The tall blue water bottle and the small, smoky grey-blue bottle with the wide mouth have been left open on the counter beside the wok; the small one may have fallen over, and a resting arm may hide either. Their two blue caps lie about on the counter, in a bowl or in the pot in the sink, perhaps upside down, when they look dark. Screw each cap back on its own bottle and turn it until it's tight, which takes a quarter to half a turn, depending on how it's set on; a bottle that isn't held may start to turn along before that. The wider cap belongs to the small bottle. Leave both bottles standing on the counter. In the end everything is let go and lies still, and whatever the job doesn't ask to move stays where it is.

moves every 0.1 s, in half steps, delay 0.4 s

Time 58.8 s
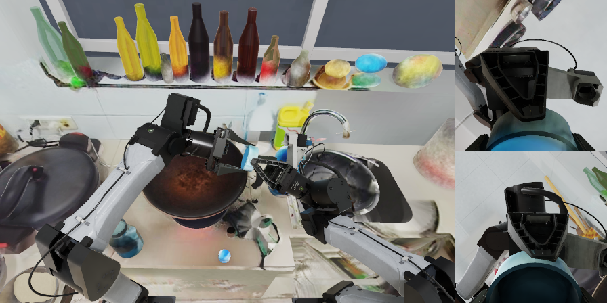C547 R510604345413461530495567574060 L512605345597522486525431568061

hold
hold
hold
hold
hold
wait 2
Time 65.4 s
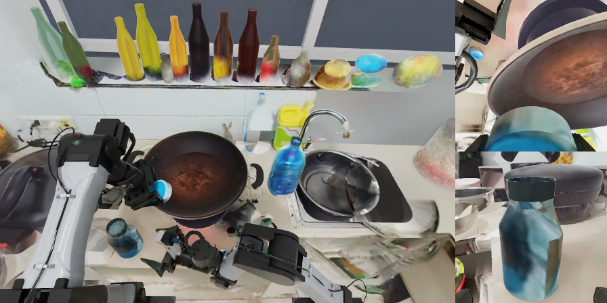C547 R439684323405502530531503595091 L452637340539590521464493593061

R495506504 L421550490475474529490
R495506504 L426546490476476527490
R495506504 L429544489477478525490
R495506504 L434538490480480525490
R498506503 L436538489481480523490
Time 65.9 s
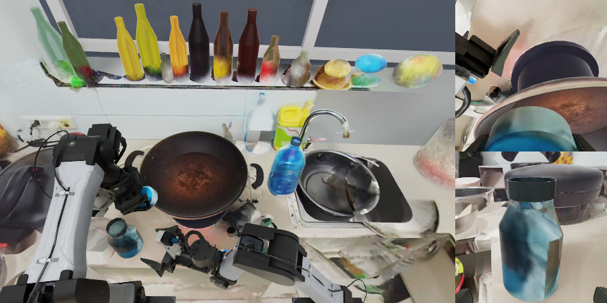C547 R439684323405502530531502595091 L441644338525595517451498587061

L444534489484484523490
L454524492487488518490
L457520494490488517490
L461520497491490516490
L463520496491490516490
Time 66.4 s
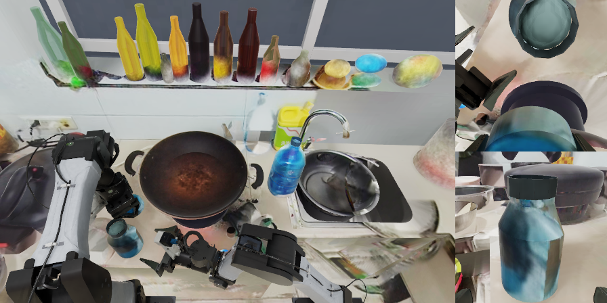C547 R438684324405502530530501595091 L430651336514599507441503580061

L465518497491490516490
L466518496491490513490
L465518495491490513490
L466518496492492514490
L472514498494494513490
